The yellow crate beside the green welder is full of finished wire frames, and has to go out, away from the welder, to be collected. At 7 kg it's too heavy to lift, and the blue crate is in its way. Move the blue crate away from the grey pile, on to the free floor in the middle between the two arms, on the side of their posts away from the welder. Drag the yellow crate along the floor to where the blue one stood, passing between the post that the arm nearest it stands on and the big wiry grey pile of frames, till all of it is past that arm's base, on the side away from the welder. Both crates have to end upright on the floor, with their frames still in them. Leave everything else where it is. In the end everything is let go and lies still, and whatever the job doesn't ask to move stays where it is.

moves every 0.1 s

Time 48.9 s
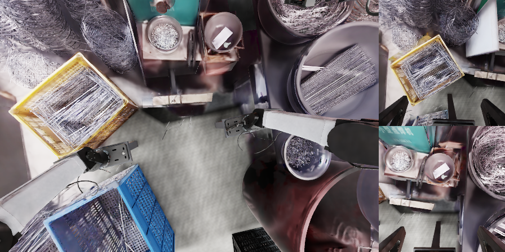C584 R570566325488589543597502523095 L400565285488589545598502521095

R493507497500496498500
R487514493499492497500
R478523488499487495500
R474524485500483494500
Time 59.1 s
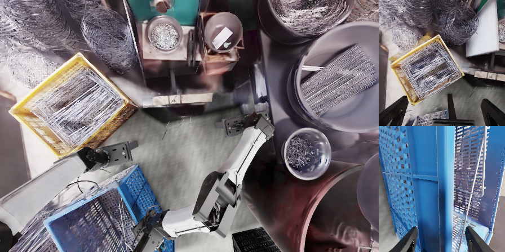C584 R457659134446570453436430470063 L400565285488589545598502521095

R496517504503501497500
R497516505503501497500
R496514504503501497500
R496513504503501498500
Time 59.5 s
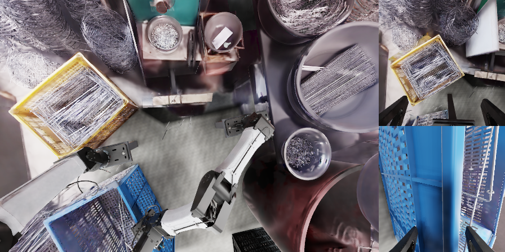C584 R455662132446570453436430470063 L400565285488589545598502521095

R496512505503501498500
R498512507503501497500
R499510508503501497500
R500508508502501497460
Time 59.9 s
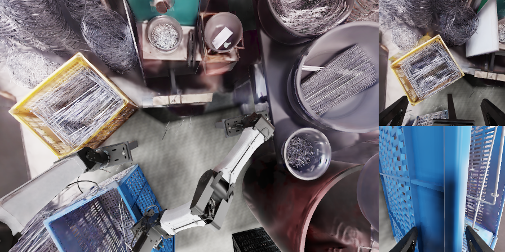C584 R455664132447571454435431469054 L400565285488589545598502521095

R500506507502501498460
R497503506501501499460
R497502505500501500460
R496502505500501500460
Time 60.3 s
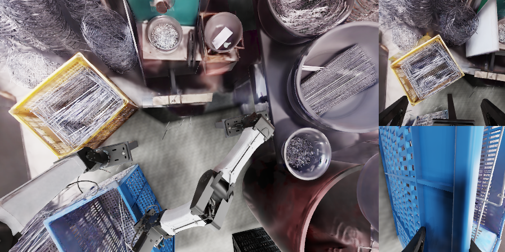C584 R456665132448572454434432468043 L400565285488589545598502521095

R497502504500501500460
R497502505
R497502505
R496502505
R497502505
R497502504
R497502504
R496502505
R496502505
R502492497499499500490 L493509495500498500500
R508483490498497500490 L485517490499497499500
R510478487498496500490 L477525484499495499491
R513472484497495500490 L475526484501496500491
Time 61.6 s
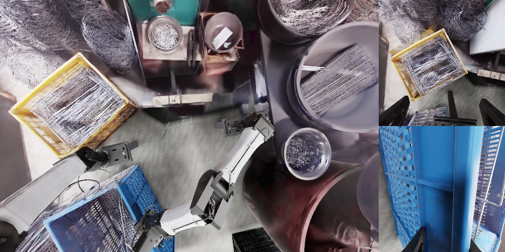C584 R456665132448572454434432468043 L394572281487591540596502528089

R516467479496494500490 L476525485502497500495
R520465479496494500490 L477524487503498500494
R523463478496494500490 L476524489503498501494
R525460476495493500490 L476525489503498501500
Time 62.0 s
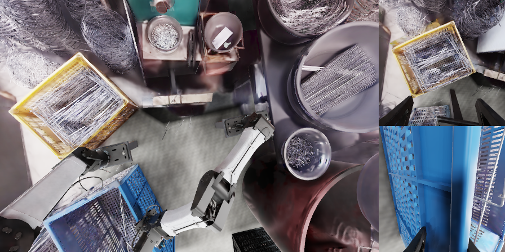C584 R457665133449574455433434467040 L386583274485592537594501535081

R525462476495494501460 L475525488503498501494
R526463477495495501461 L474525488504498501494
R527464477495496501462 L474525489504499501500
R528463476494497501463 L474525489504499501494
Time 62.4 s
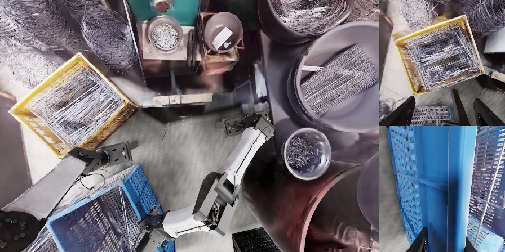C584 R461664135451576457430436467037 L377593267483592535591501542075

R528462476494498502464 L474525490503499501494
R529461476493499502465 L473527489503499501500
R531462476493500502490 L473530489502498500493
R533463476493500501490 L472530488502498500493
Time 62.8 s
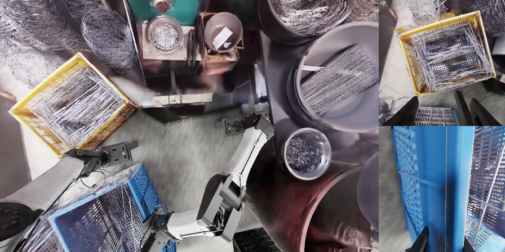C584 R466664136450577461428438469034 L369602261481593533588501548066

R533464476493500501490 L472529489502498500500
R533464477494501501490 L472529489502498500494
R533463478494501501490 L472530488502498500494
R533462479494502501490 L472531488502498500500
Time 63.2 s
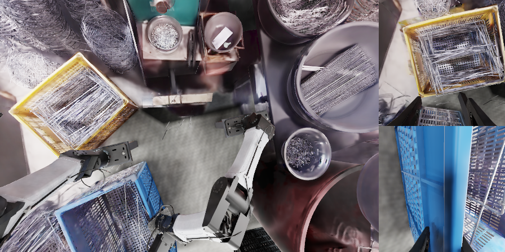C584 R472664137450579465425440472032 L360613255481593530585500553059

R533461478493502501490 L472531487502497501494
R532461478493502501490 L472531487502497501494
R530460478492502502490 L472530487502497501500
R531461478492502501490 L471530487502497501494
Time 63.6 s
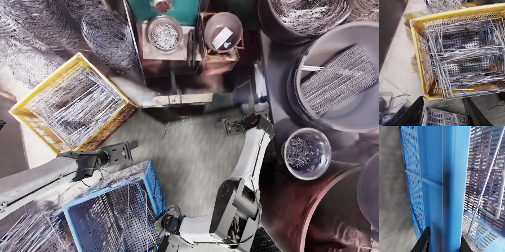C584 R478664139450581469422442475030 L352623249479594528581500559053

R532461478492502501490 L472531486502497500494
R532462478492503500490 L472532486502496500500
R526462477492501501490 L481521492502498500500
R525461477491501502490 L480520493502498501494
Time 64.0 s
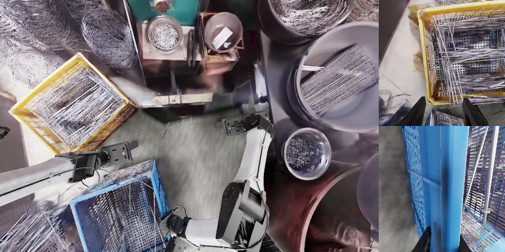C584 R484664139450582472420444479028 L344633244479594526577500563048

R526460477491502502490 L477521491502498501494
R529459477491503502490 L473528487502497501500
R532460478491503501490 L471532488502496501495
R534462478491503500490 L469531492502497502495
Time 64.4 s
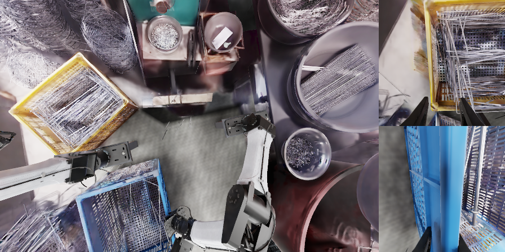C584 R489664139451583474418446482027 L339643239481595524574498567041

R533462479492503500490 L469528496502498503500
R532462479492502500490 L471531500502498503500
R533462480492502500490 L475534504501499503500
R533463481492501500490 L477536506501499503500
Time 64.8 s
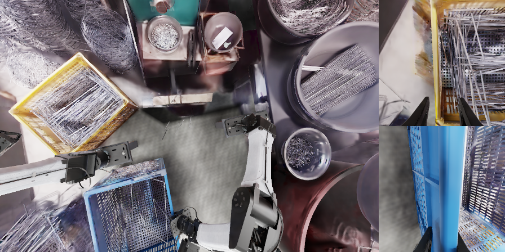C584 R495664139452584477416448486025 L333655239480595524573498568040

R534462481492500499490 L479538509501499503500
R534461480492499499490 L479538510501499503500
R534460480492498499490 L479539513501499503500
R538462481492497499490 L483525511501499503500
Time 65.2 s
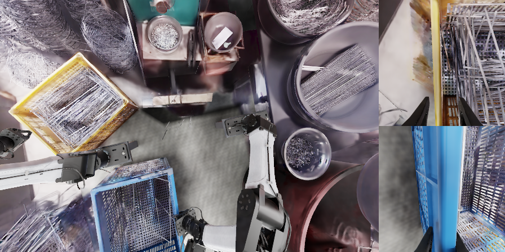C584 R501664140453585478414450488024 L329668241479595524573499569040

R542464481492496499490 L488512507501499502500
R544462482492495500490 L491501504
R544461482491495501490 L492499503
R543459482491494502490 L496501503
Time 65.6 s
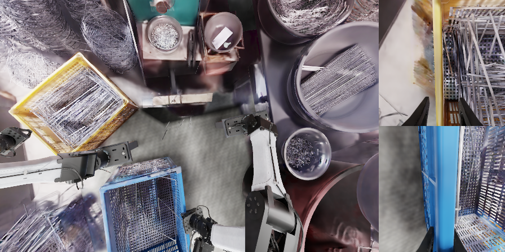C584 R510665141455586478413452490021 L327669241477594524572500569040

R541458481491494504490 L498502503
R542458481491494504490 L499502502
R543459482491493504490 L500502502
R543458482491493505490 L502502501
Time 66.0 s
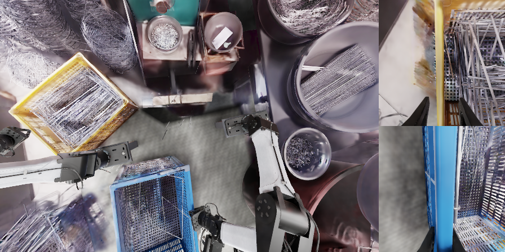C584 R520665143456587478412453491019 L326669242477594524572500569040

R542456481490493505490 L502502501
R543455480490493506490 L502501501
R543454479489493506490 L502501501
R544453481490492505490
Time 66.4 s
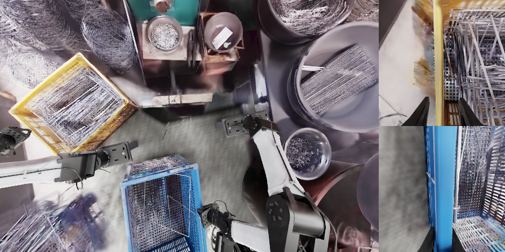C584 R530665145456587477412453491019 L326670242477594524572500569040

R545452482490492504490
R546452481490492503490
R547453481490492502490
R548453480490491501490
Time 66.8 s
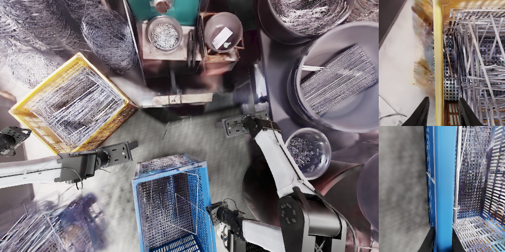C584 R542665147459589477411456490019 L326670242477594524572500569040

R549454480490491500490
R551454480489491500490
R552455481489491499490
R553455481488491499490
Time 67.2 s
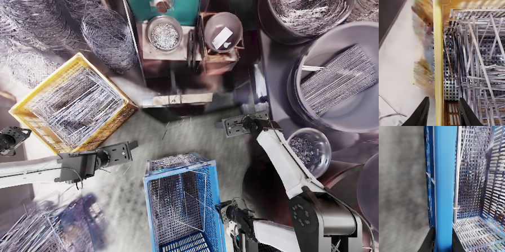C584 R554664149464591477408461489019 L326670242477594524572500569040

R553456481488490499490
R548457481489490499490
R544458480489491499490
R535458478488492501490
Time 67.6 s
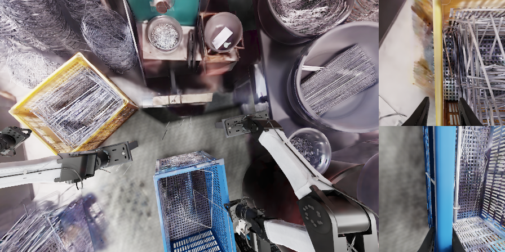C584 R565663150470593477407467487019 L326670242478594524572500569040

R527457478487493505490
R523458478487493506490
R519459477487494508490
R508468480490496507490
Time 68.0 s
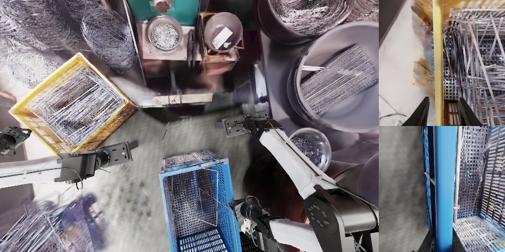C584 R571663151473594477406470486020 L326670242478594524572500569040

R498475484492497507490
R493478484493498507490
R489483487494498507490
R486487490495499507490
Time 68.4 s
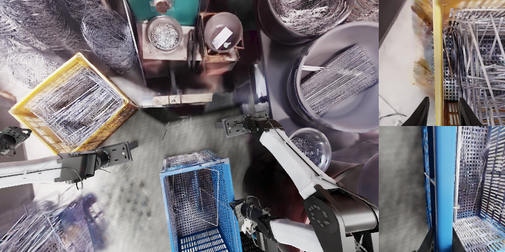C584 R571663151474594477405471487020 L326670242478594524572500569039

R485490492496499506490
R485492494497500507490
R486494495497500507490
R486497497498501508490
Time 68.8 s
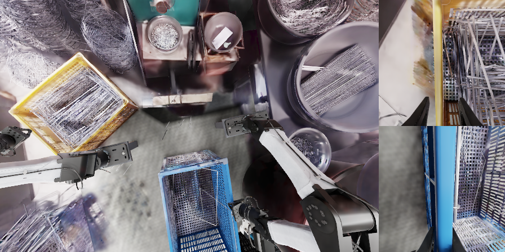C584 R570663151476595478405473487020 L326670242478594524572499569039

R486499498499501508490
R485501499499502508490
R485502501500502508490
R486502501499502508490
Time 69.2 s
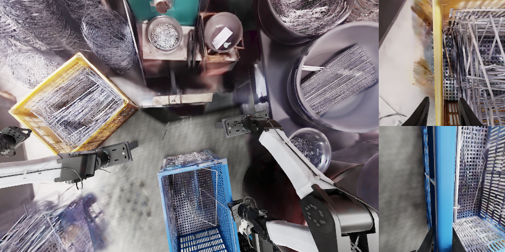C584 R569663151478595478404474486020 L326670242478594524572499569039

R487502501499502509490
R488502501499502509490
R488502501499502509490
R488502501499502509490
R488502501499502509490
R488502501499502509490
R488502501499502509490
R494501501500501505531 L498507501
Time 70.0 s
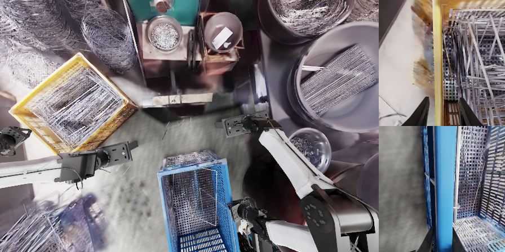C584 R568663151477595478404474487022 L326670242478594524572499569039

R500501500500500500531 L496514503
R502499501500500499525 L493527507
R503497503 L487535510
R506483508 L482533511501500503500
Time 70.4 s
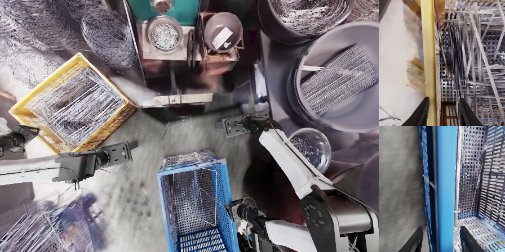C584 R568664150476594477405473487049 L328679244482595524572496569039

R509469512 L479527510501499505500
R511458515 L479526509501499506500
R508461514 L479526509501500507500
R506466517 L478531510501501508489
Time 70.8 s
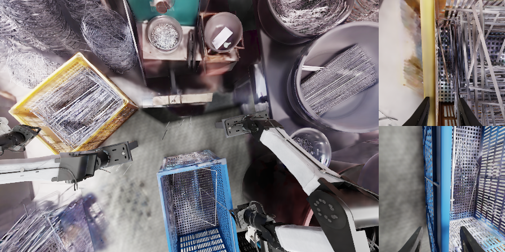C584 R571654149477594473405473486049 L327680244485596523571494571036

R504476522505502499500 L478533511501502510489
R505478524506502499500 L479535512501502509494
R505477521504502499500 L481537515502503510500
R504477518503502499500 L480538516503503511500
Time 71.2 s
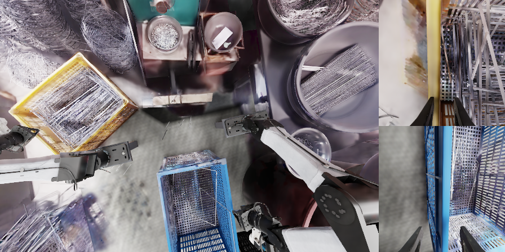C584 R573649152477594475405473485049 L326680243486597522570494571027

R502479516503502499500 L478537516503503512500
R501482516503502500500 L477539517503503513500
R501483515503502500500 L477540517503503513500
R500500500500500500500 L500500500500500500500
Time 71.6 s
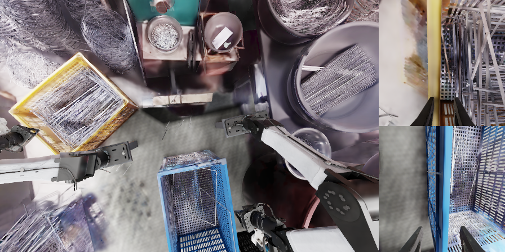C584 R574646153477595477405473484049 L326680243487597522569493572027

R500500500
L504501500
R499499503 L504500500
R499500505 L504500500
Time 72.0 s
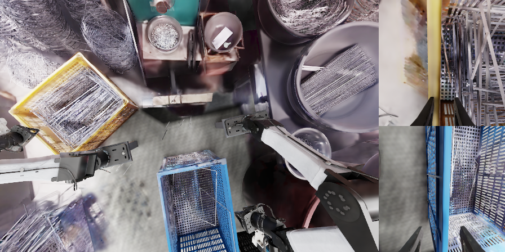C584 R574646152478594475405473485049 L326680243487597522569493572027

R499500506 L504500500
R499500506 L505500500
R499500506 L501495499501501503510
R499500506 L498490498502502508510
R499500506 L493489496502502510506
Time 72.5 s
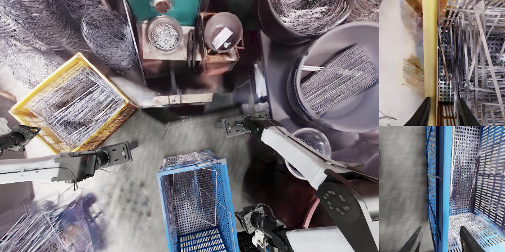C584 R574646152478594475405473485049 L327680244485596524570493571036

R499500506 L487488493501502512500
R499500505 L485491496501502510500
R499500504 L485494497500502508500
R499499503 L484500498500501507500
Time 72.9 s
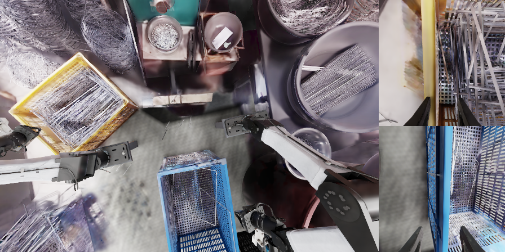C584 R574646153478594476405473484049 L327680244482595525571495570037

R499499502 L483507500499501507500
L484516502499501505500
L485522503499501504500
R500498499 L500500500500500500500
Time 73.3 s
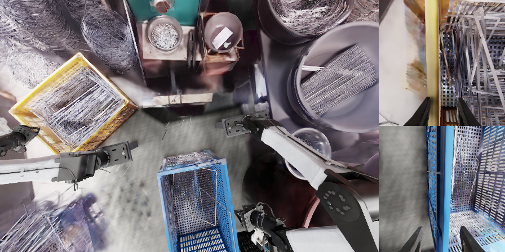C584 R574647153477595477405473484049 L326680244480595525571496570037

R499498499 L500500500
R500498499 L500500500
R500498499
R500497498
R500498498
R500498498
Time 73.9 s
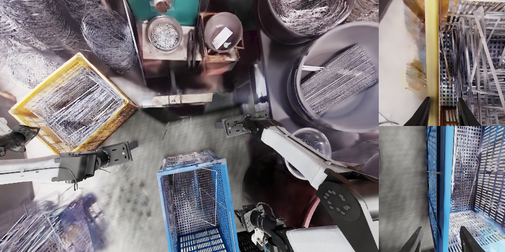C584 R574647154477595477405473484049 L326680244481595525571496570037

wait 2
L503488496
L505476493
L501471490500500504500
L489467490499501508500
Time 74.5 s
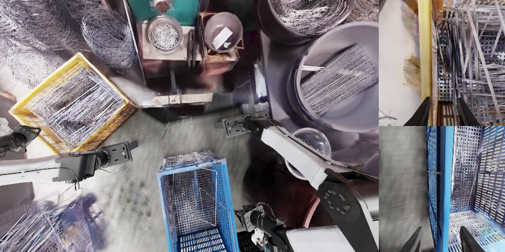C584 R574647154477595477405473484049 L329677243482595525571495570037

L483473491499501509500
L487483492499501507500
L491489494499501505500
L492490495499500504500
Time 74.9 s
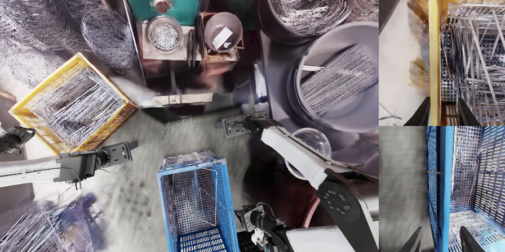C584 R574647154477595477405473484049 L327674243479594525571497570037

L492490495499500504500
L492490495499500504500
L492490495499500504500
L493492496499500504500
L496496497
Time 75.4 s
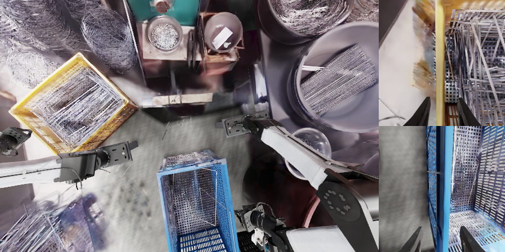C584 R574647154477595477405473484049 L325671242476594525571499570037

L499500498
L500501499
hold
hold
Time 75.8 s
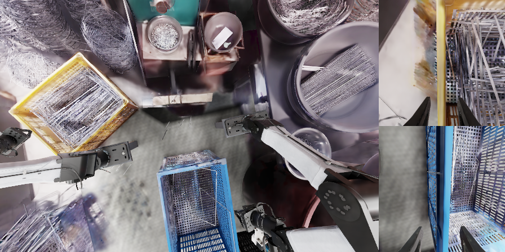C584 R574647153477595477405473485049 L325671241475594525572500570037

hold
hold
hold
L499507502501500500508
L497514504501500500508
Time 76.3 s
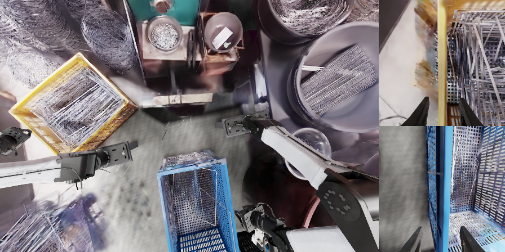C584 R574646153477595476405473485049 L325671241474593525571501570042

L494526507501500500505
L493539509
L491545510
L491541510
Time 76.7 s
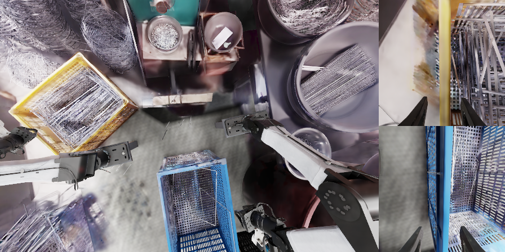C584 R574646153477595476405473485049 L323680242475594525572501570044

L490531511
L491525510
L493523509
L496522508
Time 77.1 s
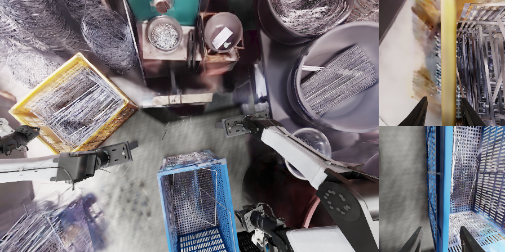C584 R574646153477595476405473485049 L319686244473593525572502570044

L499522507
L500521507
L500520506
L500520506
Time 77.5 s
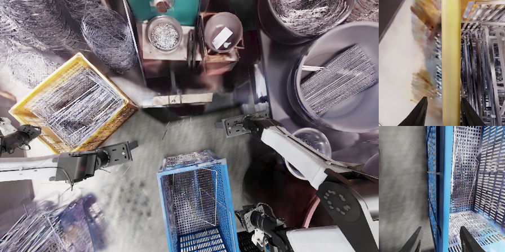C584 R574646153477595476405473485049 L318689244473593525572502570044

L502517506500499497500
L504515506500499497485
L506513507500500497485
L507513506500500497461
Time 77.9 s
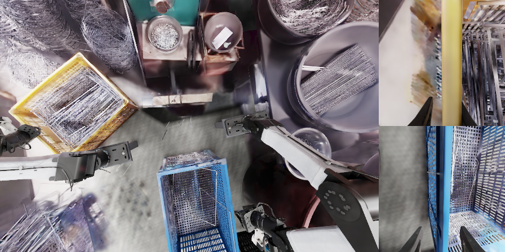C584 R574646153477594476405473485049 L318690245474593526572501570022

L506512505500499497469
L502512501499499499488
L502512500499500499487
L502512500499500499487
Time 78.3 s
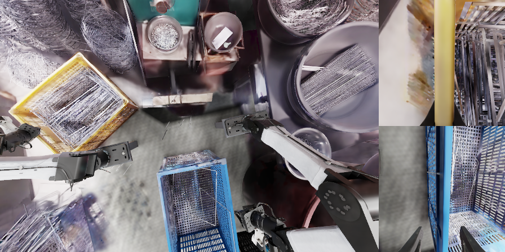C584 R574646153477594476405473485049 L319690246475593526571500571013

L502512501
L502512501
L502512500
L502512500
L502512500
L502512501
L502512501
L502512501
L500499492499497499490
L498484483500494500490
L498477478500492499490
L497472473500490498490
L497471470500490498490
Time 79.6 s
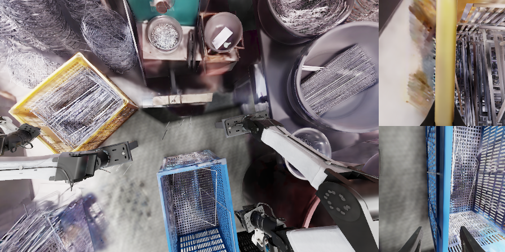C584 R574646153477594476405473485049 L319690246473593526570500572013

L498470467499489497490
L499471466499489497490
L499471467500489498490
L500472466500489498490
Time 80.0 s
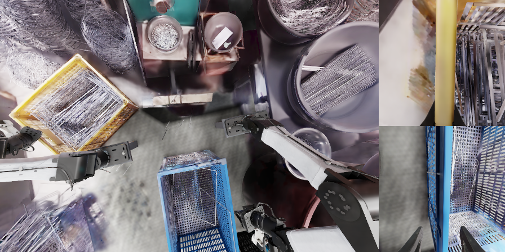C584 R574646153477594476405473485049 L320690242473593524567500574013

L501472465500488498490
L501472465500489499490
L502472465501489499490
L503473466501489499490
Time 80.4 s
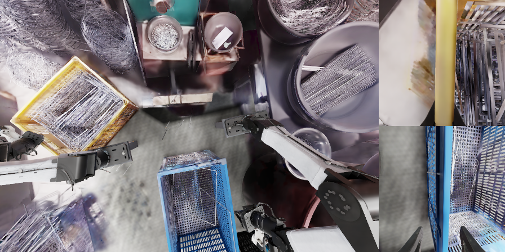C584 R574646153477594476405473485049 L323690236472593523563500578013

L502473468501489499490
L502473469501489500490
L501472468501489500490
L506474465501488499490
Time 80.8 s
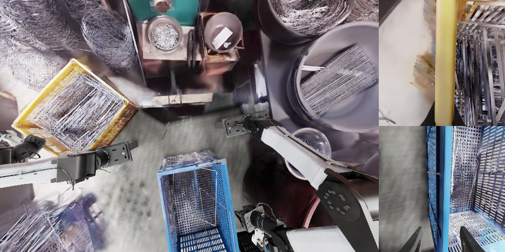C584 R574646153477594476405473485049 L325690231471593521559501580013

L505475467501489499490
L504475471501490500490
L504475472502490500490
L508475469502489500490
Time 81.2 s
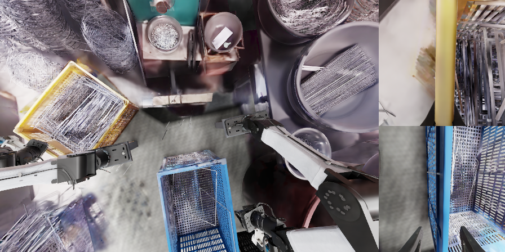C584 R574646153477594476405473485049 L328690226470593520556501583013

L507476469501489500490
L510476466501488499490
L509477469501489500490
L512474462501486499490
